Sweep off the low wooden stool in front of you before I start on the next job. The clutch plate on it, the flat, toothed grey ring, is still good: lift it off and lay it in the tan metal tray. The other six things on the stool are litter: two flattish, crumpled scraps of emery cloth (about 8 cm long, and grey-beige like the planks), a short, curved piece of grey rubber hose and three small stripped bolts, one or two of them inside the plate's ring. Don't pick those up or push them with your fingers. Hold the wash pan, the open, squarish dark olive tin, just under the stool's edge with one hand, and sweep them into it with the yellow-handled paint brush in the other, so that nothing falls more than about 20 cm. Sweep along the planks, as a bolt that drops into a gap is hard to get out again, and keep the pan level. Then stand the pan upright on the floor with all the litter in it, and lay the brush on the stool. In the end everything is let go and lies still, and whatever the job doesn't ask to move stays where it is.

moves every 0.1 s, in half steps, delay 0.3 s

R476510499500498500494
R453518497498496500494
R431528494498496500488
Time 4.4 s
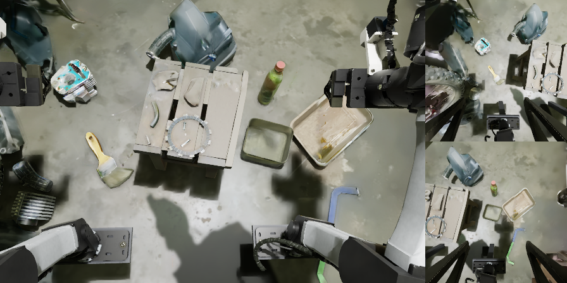C570 R573619322500589545600498503093 L419618317499588548600500503093

R424526490500500500491
R426524490504502500495
R429522492504506500490
R431522496504506500490
R431524498504508500494
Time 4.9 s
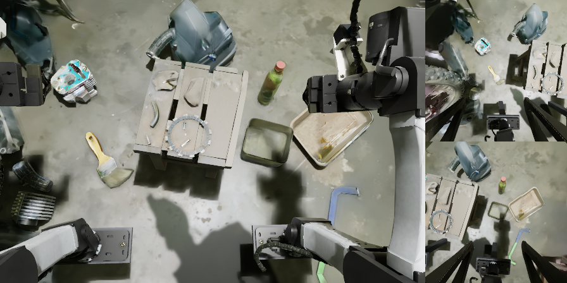C570 R562624322496591542599499510080 L419618317499588548600500503093

R456516499504510500500
R456516499504510500490
R450518500504508500490
R433528497502504498494
R450524500502506498500
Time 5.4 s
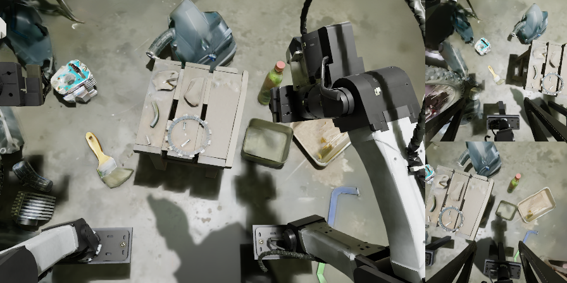C570 R544631320494591541599500515068 L419618317499588548600500503093

R452526505502508498490
R446528504502508498490
R430532502502504498495
R448526502
R452526505502506498490
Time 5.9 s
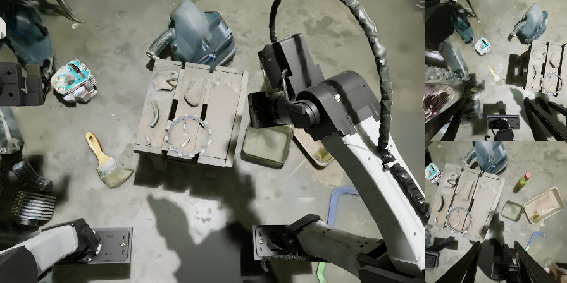C570 R532635318493591541599500517053 L419618317499588548600500503093

R446526504502506498490
R430532502502502498494
R446528502
R448524504504504498491
R444524504504506498491
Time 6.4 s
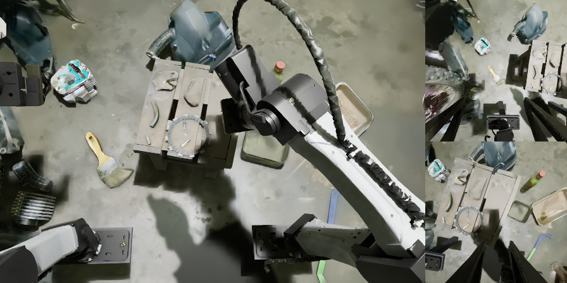C570 R518641317492592539598500520041 L419618317499588548600500503093

R430532502502502498495
R444524506
R445516508506506501500
R439512509508506503500
R424518506508506501500
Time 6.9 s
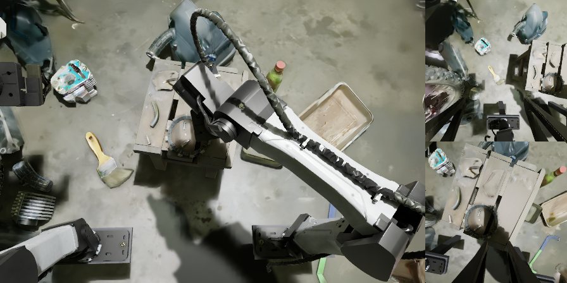C570 R505649315492593536597499523033 L419618317499588548600500503093

R443516508508506499500
R451516509508508499500
R459510511508508501500
R457508509508506501500
R459510509508506499500
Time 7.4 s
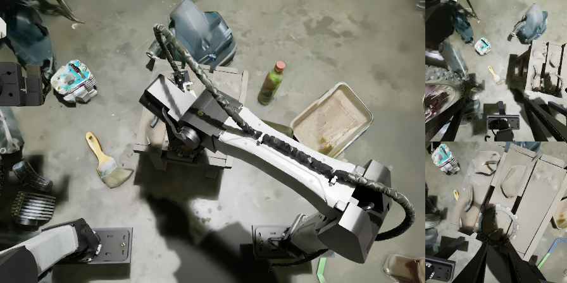C570 R493655314492593536597499523033 L419618317499588548600500503093

R471506509506506499500
R477502509506506499500
R483500508506504499500
R483500506508504497500
R481502506506504497500
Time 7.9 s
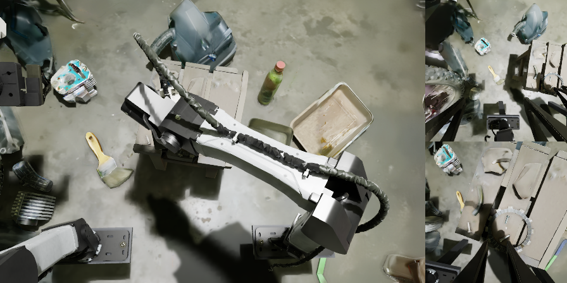C570 R485658314492593537598500522032 L419618317499588548600500503093

R483502508506504497500
R483502508506504497500
R489500507506504497500
R491498507506502497500
R497496508506502497500
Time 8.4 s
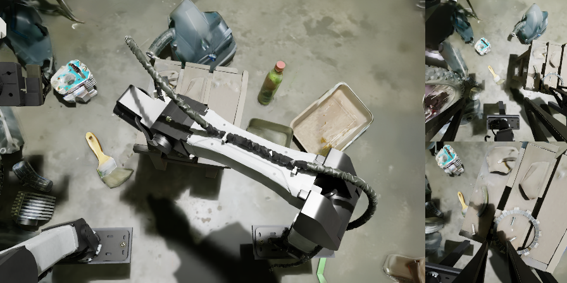C570 R482660314491592537598500521032 L419618317499588548600500503093

R499494508506502497500
R499494508506504497500
R499494508506502495500
R501496506506502495500
hold
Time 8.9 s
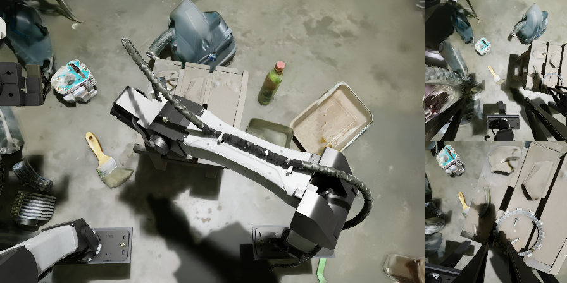C570 R480660314491592538598501521032 L419618317499588548600500503093

R506502497
R506502497
R504504498
hold
hold
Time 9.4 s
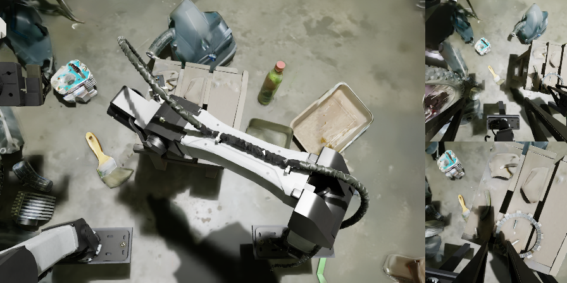C570 R480660315493591540598499520032 L419618317499588548600500503093

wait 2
R498518498
R496538496
R496552496
R498558496
R494542501
R492532503
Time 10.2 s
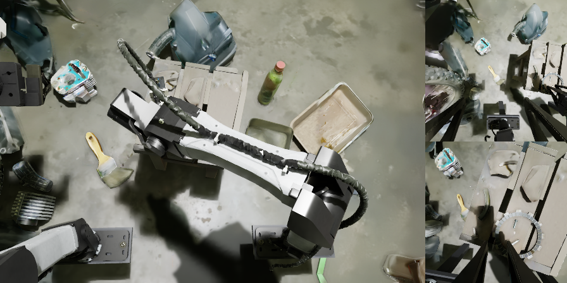C570 R480661315493591540598498520032 L419618317499588548600500503093

R492526503
R496530502
R498526500
R498524500
R498524500
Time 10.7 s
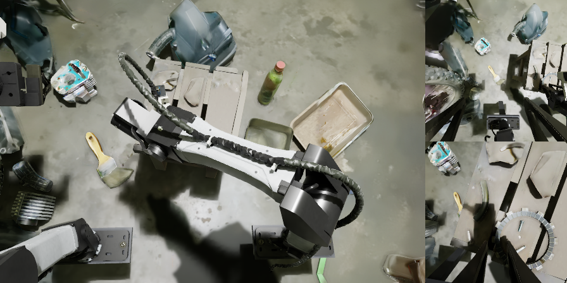C570 R480669314494592540598498520032 L419618317499588548600500503093

R500526500
R500530500
R500526500
R500518500
R502518500
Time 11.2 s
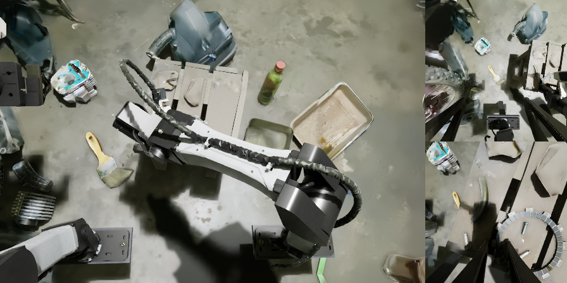C570 R480672314494591540598498520032 L419618317499588548600500503093

R502518498
R504518498
R504518498498500500467
R504518498496500500467
R501512492494500503485
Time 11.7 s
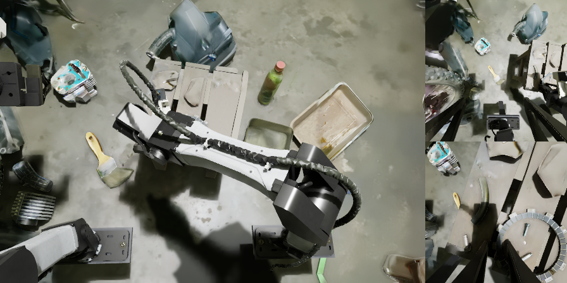C570 R479672315493591541598498520032 L419618317499588548600500503093

R501512492492500503485
R501514490492498503485
R501514492492498503490
R499514490492498503490
R499514490492498503490
R499514490492498503490
R499514490492498503490
R499514490492498503490
R499514490492498503490
R499514490492498503490
R499514490492498503490
R499514490492498503490
R501514490492498503490
R499514490492498503490
R499514490492498503490
R499486490492498503490
R499458490492498503490
R513416494492498503490
R524374501494498503490
R551386508498494504490
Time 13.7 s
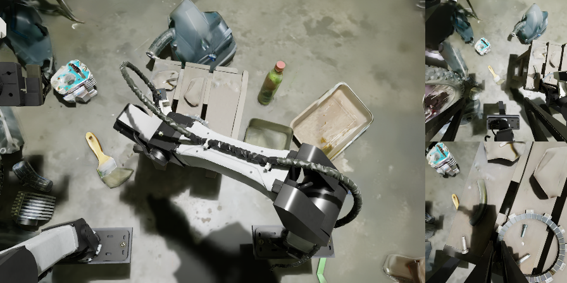C570 R480672315494590543598497520015 L419618317499588548600500503093

R582410513498490502490
R604440513498486500490
R581464505496484498490
R571480506496482500490
R567482509498480502490
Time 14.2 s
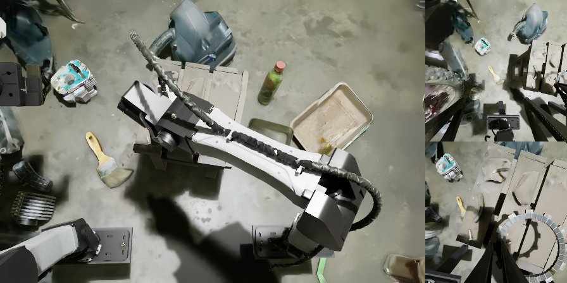C570 R484659317492591542598499520015 L419618317499588548600500503093

R578482512498478504490
R560472515503482508490
R554470518505480509490
R556476518505478509490
R568480519505476508490
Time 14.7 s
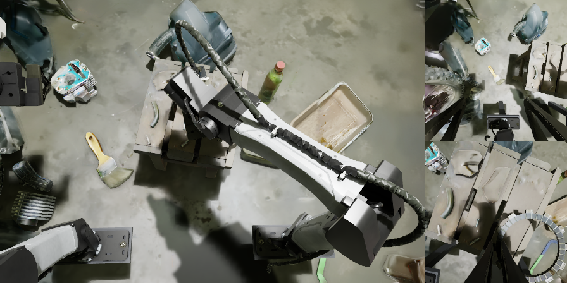C570 R504658321495593537597496524015 L419618317499588548600500503093

R556476518505480508490
R552476516507478509490
R554482518507476509490
R566488519505476509490
R552482516507478507490
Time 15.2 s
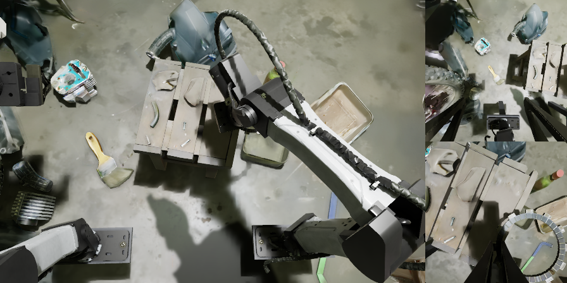C570 R519658325492593536596497529015 L419618317499588548600500503093

R546486517509476509490
R548492517509474509490
R563498521509474509490
R549492521511478507490
R542496519511476509490
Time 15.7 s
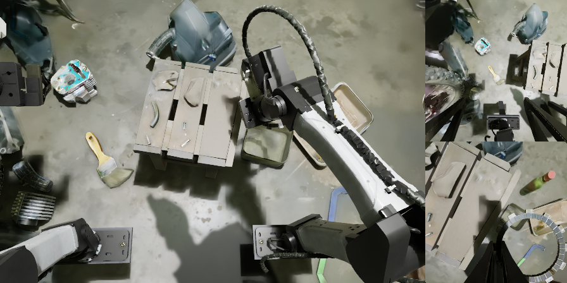C570 R533660328489593534594498535015 L419618317499588548600500503093

R543502521511476509490
R557512524511478509490
R545508521509480507490
R539518522509478505490
R539524524509478507490
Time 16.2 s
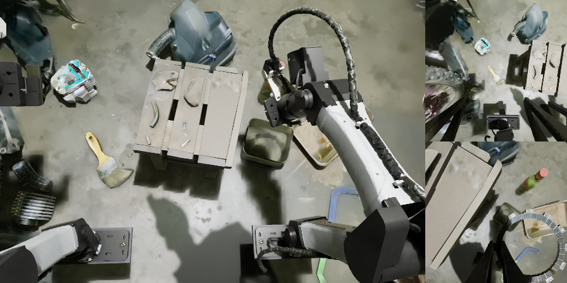C570 R545663331486593533592499540015 L419618317499588548600500503093

R549534527509478507490
R541524524509482507490
R537526526511480507490
R539526526513478507490
R547536529511480507490
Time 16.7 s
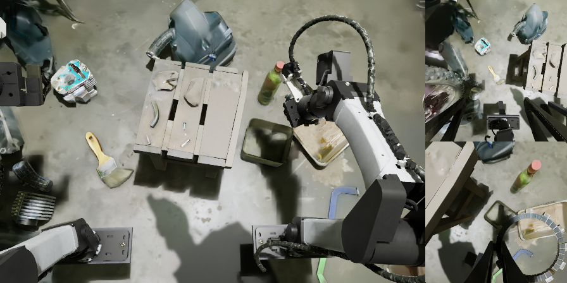C570 R560671334484594532590500543015 L419618317499588548600500503093

R539530524511482505490
R537528524511482505490
R539528528513480507490
R550536531511482507490
R543526527511484507490
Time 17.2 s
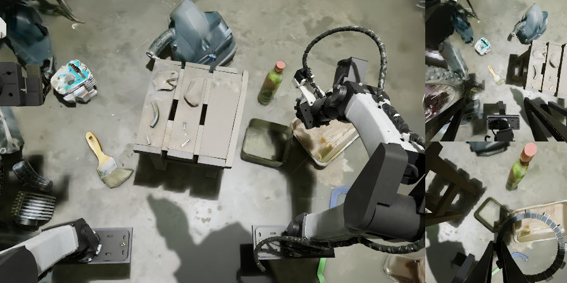C570 R571681337483594531588501548015 L419618317499588548600500503093

R542516536515482504490
R547512543519482504490
R560520548519482504490
R546518537515486504490
R544518535515484504490
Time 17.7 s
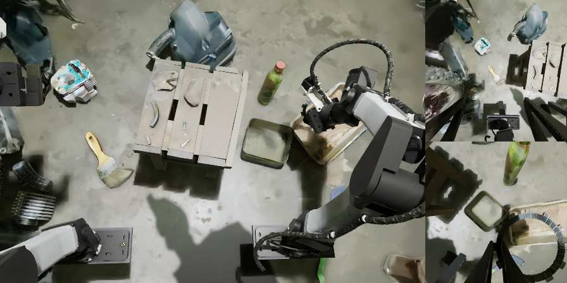C570 R581691339480594528585503552015 L419618317499588548600500503093

R546518537515484506490
R559526542515482506490
R550520533513486505490
R545522529513486505490
R546522531513484505490
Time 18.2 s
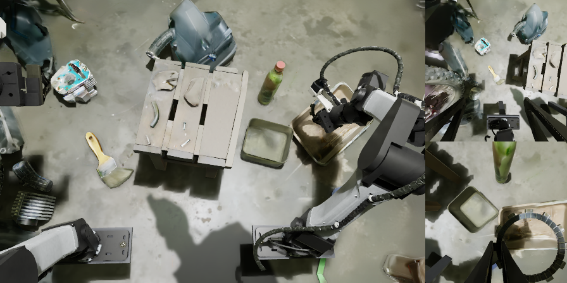C570 R592700343478593528583502556015 L419618317499588548600500503093

R554532536513484507490
R545524527511486507490
R539530522511486507490
R533536523511486507490
R537550526509486507490
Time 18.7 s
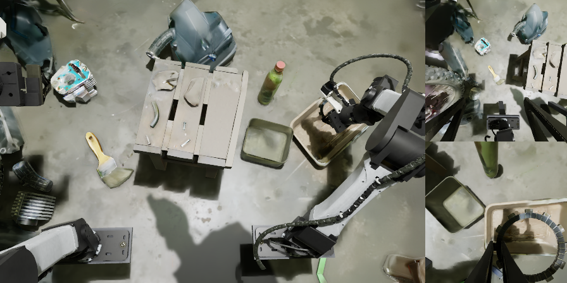C570 R603709347478593529580501559015 L419618317499588548600500503093

R528540521509488507490
R520546516509492507490
R512548517511492507490
R512562521513494507490
R508550517511494507490
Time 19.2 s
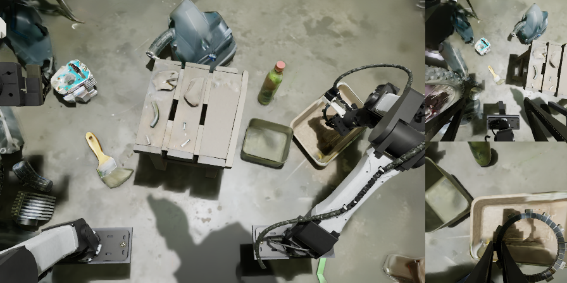C570 R612721349476593527578501563015 L419618317499588548600500503093

R506550515511496507490
R504544520513496505490
R507544523515496504490
R502528518513496505490
R502522518511496507490
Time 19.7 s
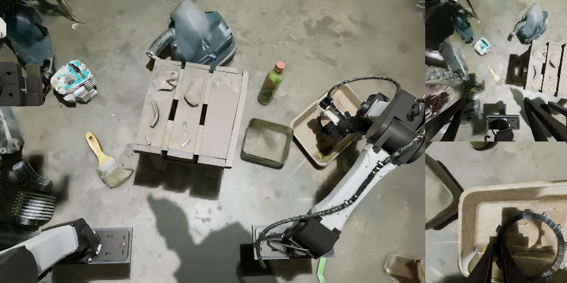C570 R614736349475593526577503564015 L419618317499588548600500503093

R502514520513496507490
R504514520513496507490
R500514514511496507490
R497510512509498507490
R500506514509498507490
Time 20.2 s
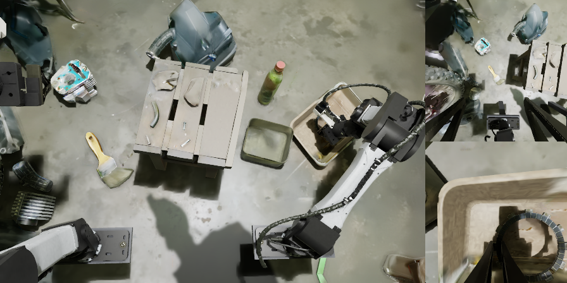C570 R614745350476593528577501564015 L419618317499588548600500503093

R500506514509498507490
R500506514509498507490
R497508512509498507490
R497504510509498507490
R497498512509498507490
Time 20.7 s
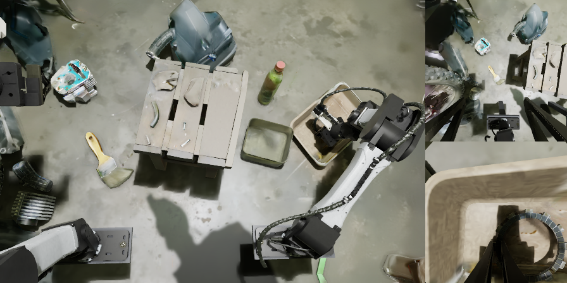C570 R614749350476593528576500564015 L419618317499588548600500503093

R497492512509498507490
R497490512509498507490
R497490512507498509490
R497490510507498509490
R497492506505498508490
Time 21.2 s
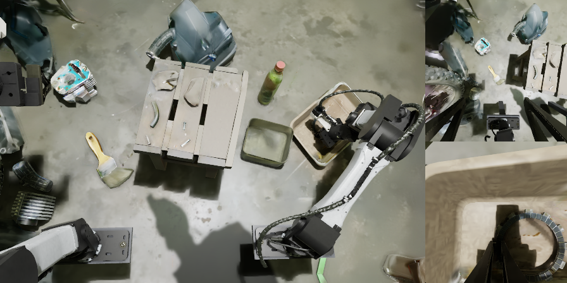C570 R614751350476593529576500564015 L419618317499588548600500503093

R494494499503498506490
R492498497
R494498497
R496500496
hold
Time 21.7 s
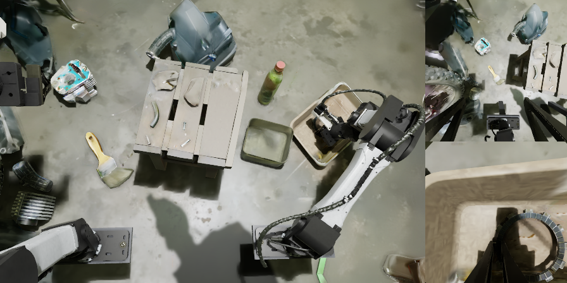C570 R615750352474591532576499565015 L419618317499588548600500503093

hold
hold
R500500498500500500518
R500500498500500500518
R500500498500500500516
hold
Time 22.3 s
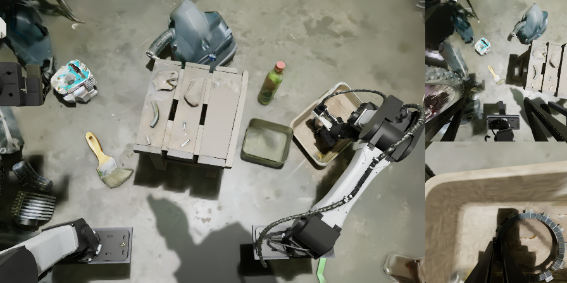C570 R614750352473591532576500565016 L419618317499588548600500503093

hold
hold
R502472502500502500500 L498526502494496497500
R502446502500506500500 L495550507485492496500
R504416504500508500500 L493578509479488494494
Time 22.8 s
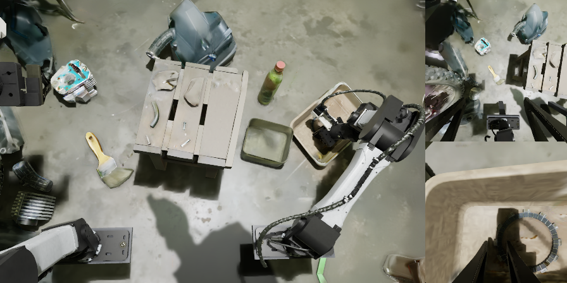C570 R614750351472591531576500565032 L419618317499588548600500503093

R512384515504512498500 L489586513477484492494
R521370526506514495500 L488592515477482492500
R519402522506512495500 L490562515485484496500
R505414508502512498500 L490562515485484496500
R489420493498514500500 L490566515483484496500
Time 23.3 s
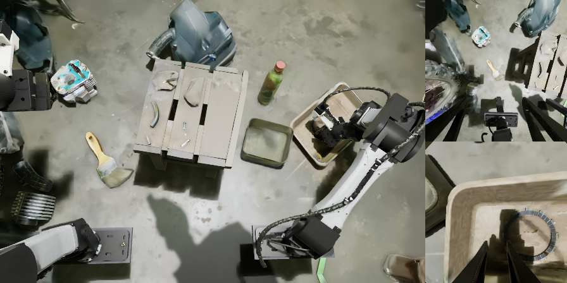C570 R612742349472591530577503564032 L418630317500593537600497508088

R482406486496516500500 L489586513477482492500
R494412503502514498500 L491572511481486494500
R497426508504520496500 L491570511481484494493
R488448501504526496500 L491572511481484494493
R477462492502532498500 L489586511477482492500
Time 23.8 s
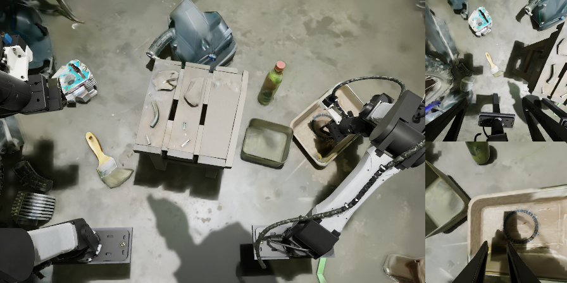C570 R611727348473591532581503559032 L417644319502597525598494517088

R489464505504528496500 L491574505479486494500
R500460516509530491500 L491572505479484494500
R500462516511534489500 L489574505479482494500
R493464509511538491500 L489588505473480493500
R498466514509530491500 L490576499477484494500
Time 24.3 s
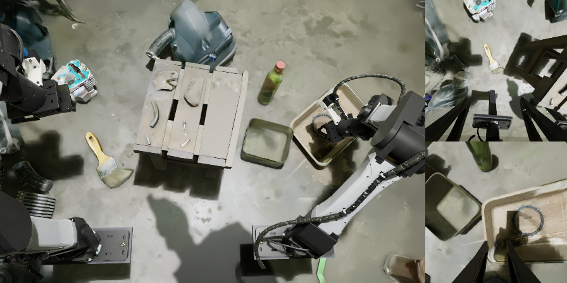C570 R606721344475591534588507548032 L416658322504599513596492525081

R500468518511532489500 L490574499477484494492
R498470516513534489500 L490574499477484494492
R487472506511538491500 L490588501473482493495
R496472515511532491500 L492574497475484493500
R498470518513534489500 L492570499477484492500
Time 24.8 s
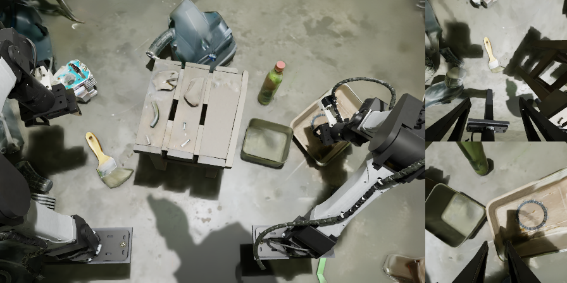C570 R600720340480591537594507532032 L415672325507600502594492534076

R498470518515538488500 L490568501477482494500
R489472507513540489500 L491580505473480493500
R498472516513534489500 L492564503477484494500
R502470520515536488500 L494564503477484492493
R500470518517538488500 L494564503477482492493
